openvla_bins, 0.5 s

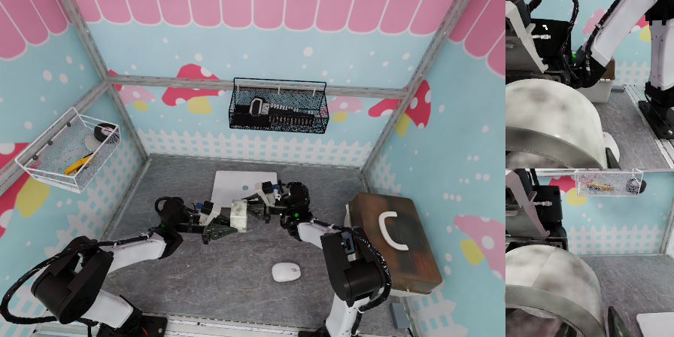R -30 120 761, -100 -6 3, 6 -74 67, 27. L -57 182 703, 100 7 -3, -8 71 -70, 18. Camera 874, 1 -67 -74

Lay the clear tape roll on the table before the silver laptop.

128 128 128 126 128 129 152 128 128 128 128 128 128 0
